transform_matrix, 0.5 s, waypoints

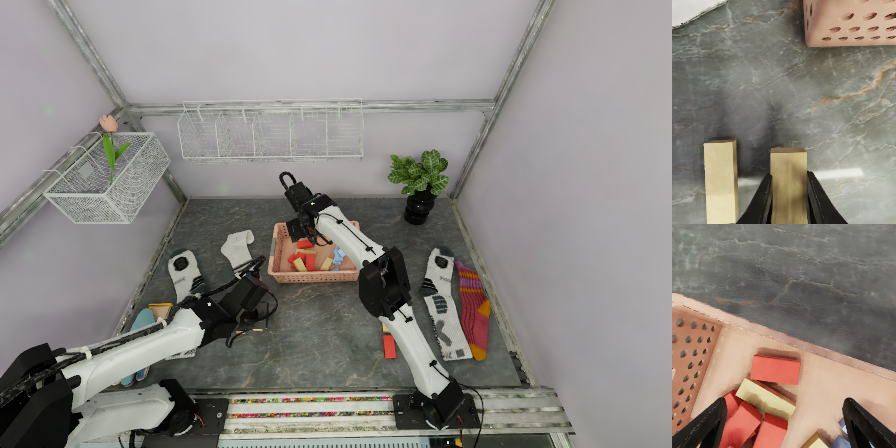R 491 25 99, 44 17 -88, 33 -94 -1, 85. L 235 153 49, 43 -10 -90, -5 -100 8, 24. Camera -50 -63 790, 64 -1 -77, -2 -100 0
right matrix: 0.837 0.330 0.438 0.491 0.286 -0.944 0.165 0.025 0.468 -0.013 -0.884 0.099; gripper: 0.085
left matrix: 0.903 -0.050 0.426 0.235 -0.010 -0.995 -0.096 0.153 0.429 0.082 -0.900 0.049; gripper: 0.024

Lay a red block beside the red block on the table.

right matrix: 0.823 0.213 0.526 0.486 0.185 -0.977 0.106 0.038 0.536 0.010 -0.844 0.048; gripper: 0.084
left matrix: 0.910 -0.016 0.415 0.236 0.008 -0.998 -0.057 0.151 0.415 0.055 -0.908 0.016; gripper: 0.000
